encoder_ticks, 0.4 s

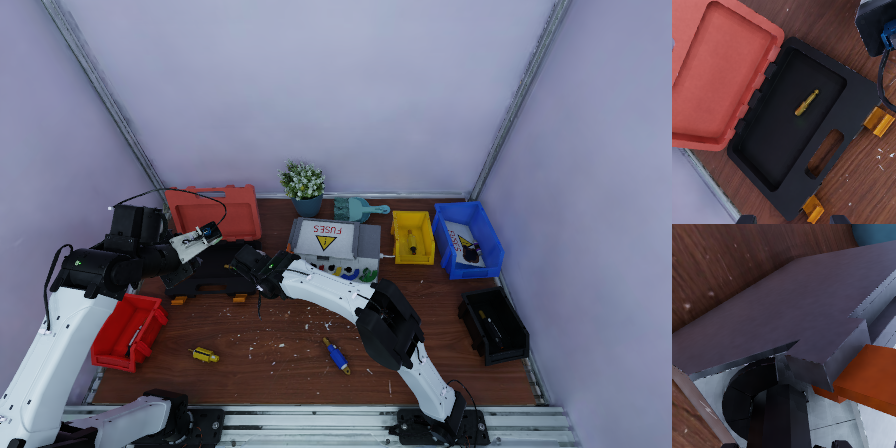R joints 59 125 109 -53 41 -12, 349 56 137, 69 -11 -71, 62 -42 66, 41. L joints -10 67 81 -65 0 50, 284 256 294, 63 -10 -77, -69 -53 -49, 33. Camera -117 -69 877, 64 1 -77, 0 -100 -1
2717,3466,3291,1440,2509,1910,41,1934,2807,2973,1304,2044,2618,33

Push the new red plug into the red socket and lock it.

2756,3450,3338,1342,2522,1959,42,1934,2807,2973,1304,2044,2618,34
